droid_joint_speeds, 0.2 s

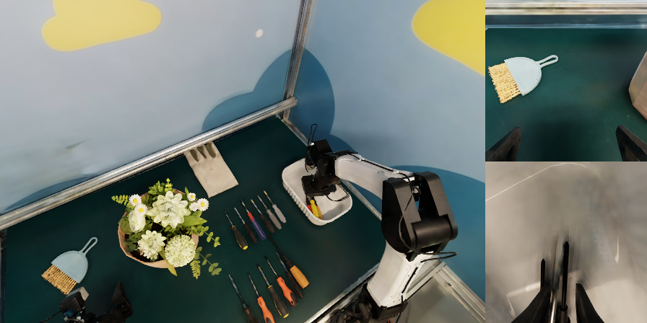R joints -16 112 73 -44 1 7, 362 -418 16, 11 -6 -99, -40 -92 1, 27. L joints 0 88 22 42 3 -1, 381 295 74, 90 -6 -43, -5 -100 3, 92. Camera 155 2 762, 50 -29 -82, -50 -87 1

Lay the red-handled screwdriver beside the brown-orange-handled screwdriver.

[0.03, -0.10, 0.18, -0.28, 0.00, 0.03, 0.71, 0.00, 0.00, 0.00, 0.00, 0.00, 0.00, 0.00]
